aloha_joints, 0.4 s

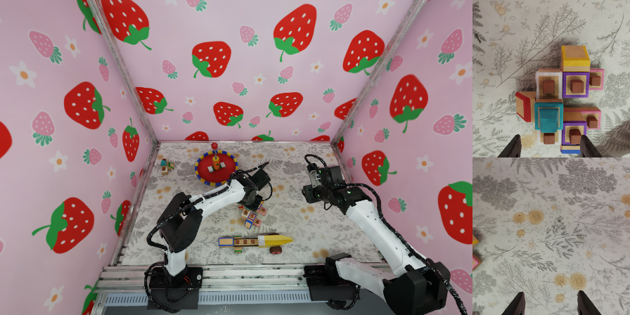R joints 13 64 53 -43 1 -2, 291 -240 182, 57 11 -82, 23 -97 3, 43. L joints -49 106 82 -51 -5 -19, 271 8 107, 22 -14 -96, -50 -86 1, 49. Camera -114 86 904, 63 -2 -78, -2 -100 2
[-0.850, 1.853, 1.428, -0.897, -0.084, -0.325, 0.53, 0.220, 1.122, 0.925, -0.755, 0.022, -0.028, 0.47]

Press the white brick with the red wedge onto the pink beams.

[-0.851, 1.852, 1.428, -0.914, -0.089, -0.328, 0.54, 0.216, 1.100, 0.908, -0.696, -0.021, -0.038, 0.48]
